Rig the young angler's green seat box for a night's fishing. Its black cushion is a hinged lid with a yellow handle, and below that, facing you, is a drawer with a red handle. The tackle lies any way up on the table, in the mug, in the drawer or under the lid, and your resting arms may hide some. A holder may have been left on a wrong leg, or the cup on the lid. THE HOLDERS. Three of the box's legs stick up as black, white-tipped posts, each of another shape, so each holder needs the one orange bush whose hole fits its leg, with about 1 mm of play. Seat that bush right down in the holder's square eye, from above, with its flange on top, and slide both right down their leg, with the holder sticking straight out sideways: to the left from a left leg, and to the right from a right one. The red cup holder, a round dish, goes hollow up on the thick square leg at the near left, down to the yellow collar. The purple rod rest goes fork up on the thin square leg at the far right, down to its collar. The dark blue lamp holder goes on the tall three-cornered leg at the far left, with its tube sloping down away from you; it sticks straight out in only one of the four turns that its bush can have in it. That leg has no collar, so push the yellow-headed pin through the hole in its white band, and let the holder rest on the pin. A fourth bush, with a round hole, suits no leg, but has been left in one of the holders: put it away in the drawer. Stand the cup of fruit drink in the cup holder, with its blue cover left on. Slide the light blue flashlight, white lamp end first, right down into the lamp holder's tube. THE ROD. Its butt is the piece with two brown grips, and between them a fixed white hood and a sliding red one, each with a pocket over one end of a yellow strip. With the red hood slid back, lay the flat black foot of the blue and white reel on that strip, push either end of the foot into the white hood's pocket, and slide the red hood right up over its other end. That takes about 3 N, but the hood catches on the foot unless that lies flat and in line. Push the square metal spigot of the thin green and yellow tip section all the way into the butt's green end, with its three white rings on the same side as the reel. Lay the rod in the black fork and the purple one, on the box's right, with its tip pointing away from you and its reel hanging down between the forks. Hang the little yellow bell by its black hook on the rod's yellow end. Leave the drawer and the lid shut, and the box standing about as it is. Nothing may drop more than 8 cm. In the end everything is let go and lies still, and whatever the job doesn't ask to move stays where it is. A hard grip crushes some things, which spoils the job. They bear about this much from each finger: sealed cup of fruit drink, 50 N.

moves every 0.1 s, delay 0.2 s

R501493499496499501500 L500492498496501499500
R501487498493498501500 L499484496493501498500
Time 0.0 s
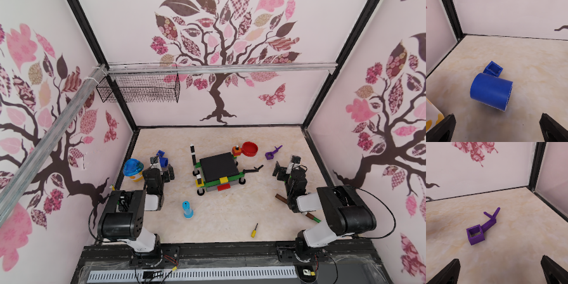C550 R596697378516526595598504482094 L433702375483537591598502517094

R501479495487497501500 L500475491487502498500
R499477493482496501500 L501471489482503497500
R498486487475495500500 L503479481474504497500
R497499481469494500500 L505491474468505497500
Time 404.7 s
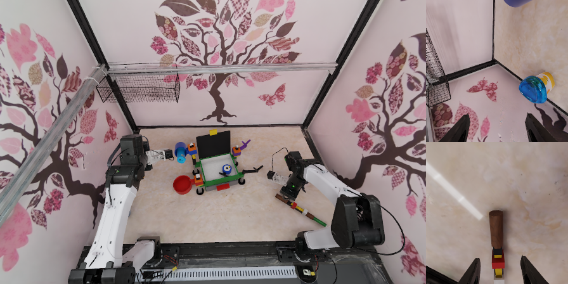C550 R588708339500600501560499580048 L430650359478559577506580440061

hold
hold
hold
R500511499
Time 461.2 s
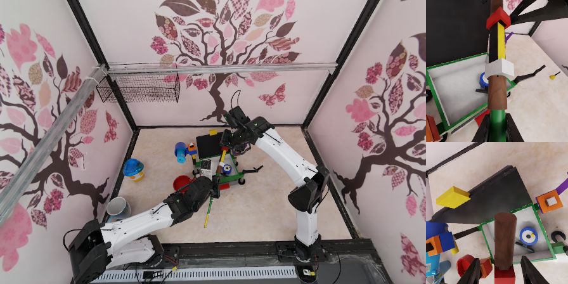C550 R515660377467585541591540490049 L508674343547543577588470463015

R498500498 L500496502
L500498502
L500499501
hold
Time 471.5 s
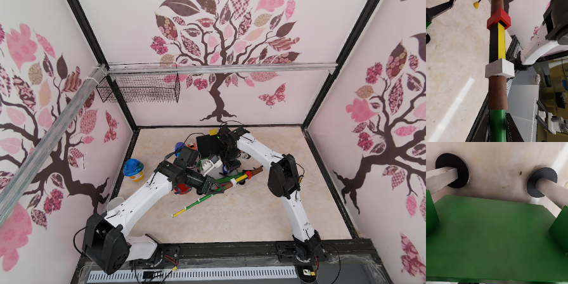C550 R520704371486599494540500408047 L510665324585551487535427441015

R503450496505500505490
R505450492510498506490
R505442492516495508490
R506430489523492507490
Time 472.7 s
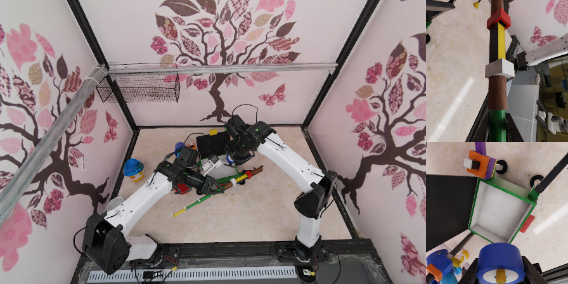C550 R523664362479593531557538427047 L510665324585551487535427441015

R511449493531488499490
R509453493532488499490
R508455494532488500490
R508460494532488500490
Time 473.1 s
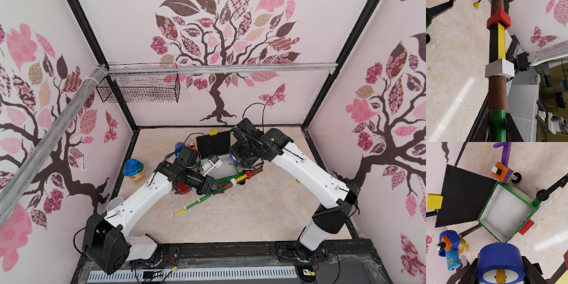C550 R526652357476584549567551446047 L510665324585551487535427441015

R508461495533488501490
R506464496532489502490
R505466497531489503490
R503469498530490504490
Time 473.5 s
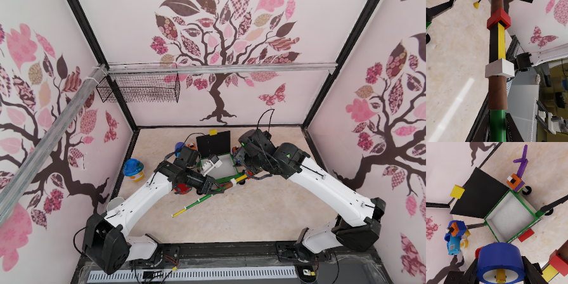C550 R529646352472572564575558468047 L510665324585551487535427441015

R503471497530490504490
R502473496529490504490
R502472496529490505490
R503473496529491505490
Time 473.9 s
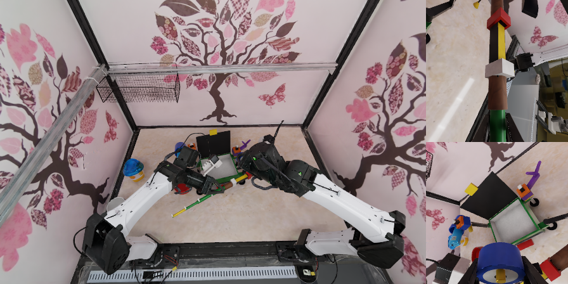C550 R531645349465558574579560490047 L510665324585551487535427441015

R503474495529491505490
R501476492528490506490
R499476491527489507490
R499478491527488506490
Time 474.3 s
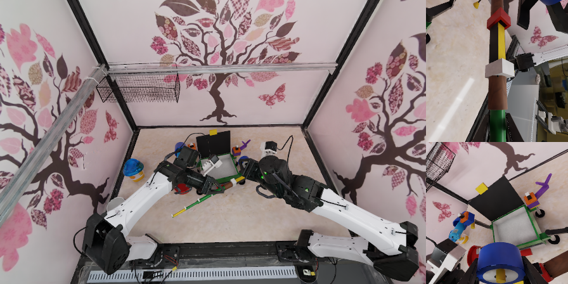C550 R533647346458544579581558510047 L510665324585551487535427441015

R498479491527488506490
R496482492523491506490
R495482494519494507490
R494480496515496508490
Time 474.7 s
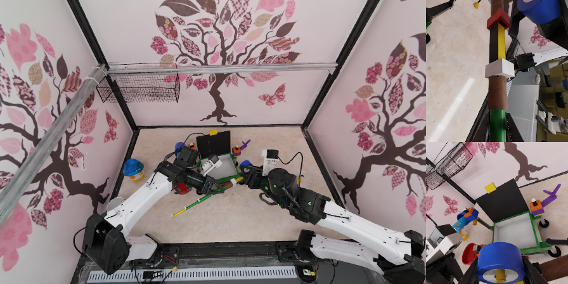C550 R534650343451531581580552528047 L510665324585551487535427441015

R496480497512498509490
R498480498510499509490
R498482498509500509490
R498484498508500509490
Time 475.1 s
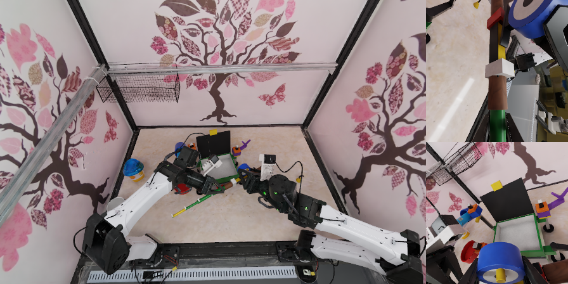C550 R531652342447526581579549536047 L510665324585551487535427441015

R497487498507500508490
R499485499506500508490
R500485499506500507490
R500485500505500507490
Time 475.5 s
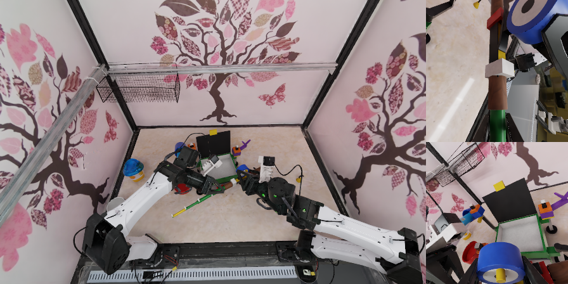C550 R530653341447523581578550537047 L510665324585551487535427441015

R500485500505500506490
R500485500505500506490
R501484499505500506490
R501486499505500506490
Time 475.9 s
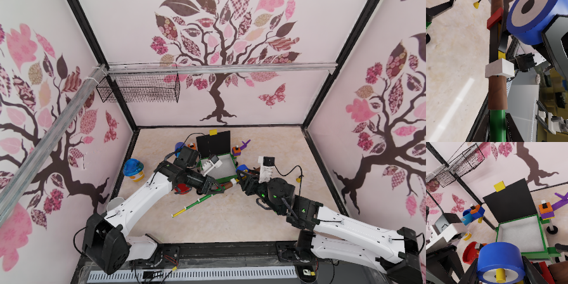C550 R530653341447522582578550537047 L510665324585551487535427441015

R501487499504500505490
R501489500503500504490
R501492500502500503490
R500496500
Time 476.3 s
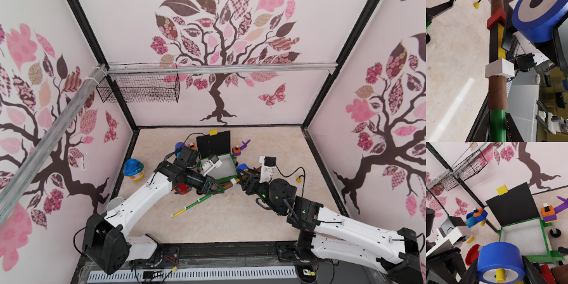C550 R530650341446518582576552538047 L510665324585551487535427441015

hold
hold
hold
R500502500
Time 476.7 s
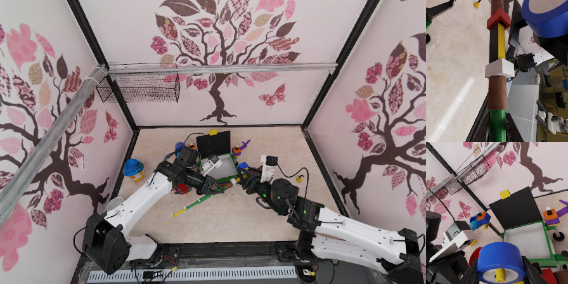C550 R530648341446515583575553539047 L510665324585551487535427441015

R500502500
R500502500
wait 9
R500504497499500501490
R501506495498499503490
R500508494498499503490
R500505494499500504490
R497503495500500503490
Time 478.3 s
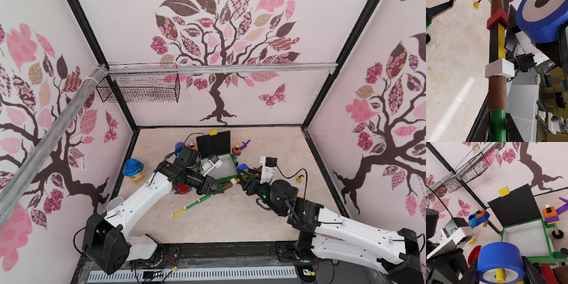C550 R530651340446517582575553539047 L510665324585551487535427441015

R496502498
R495502500500501502490
R495504500
R495504500
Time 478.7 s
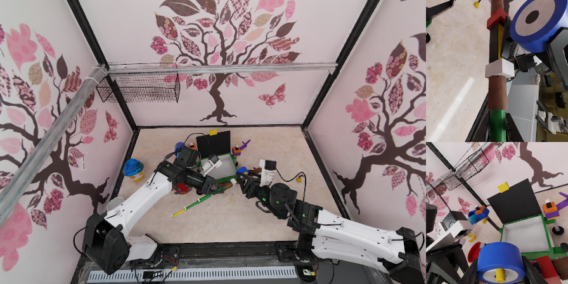C550 R530653339445517582575553539047 L510665324585551487535427441015

R497503500
R498501500
R500499500500499500490
R500499500
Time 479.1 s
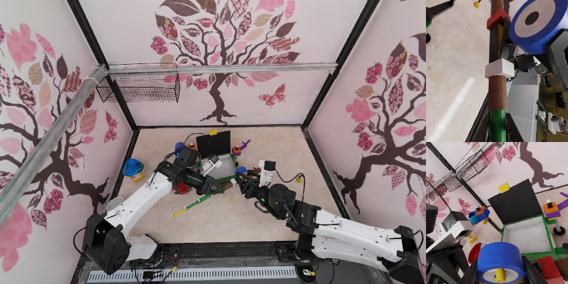C550 R529653339445516582575554539047 L510665324585551487535427441015

R499499499
R499499499
hold
R497494499500499502490
R494490498499499504490
R492489497499500505490
R491489496499500506490
R493489498499500505490
R495489500499500505490
R496492500500500503490
R497495500500500501490
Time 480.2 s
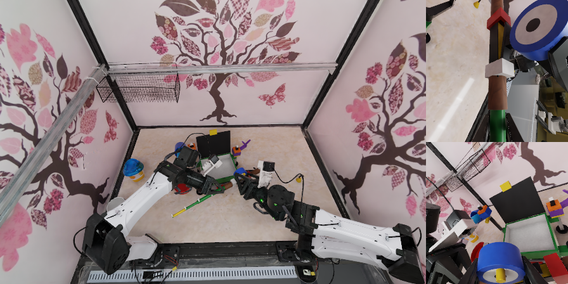C550 R528653338445516582574555539047 L510665324585551487535427441015

R498498500
R498499500500500500490
R498499500
R498499500
R498499500
R498499500
R498499500
R498499500
R498499500
hold
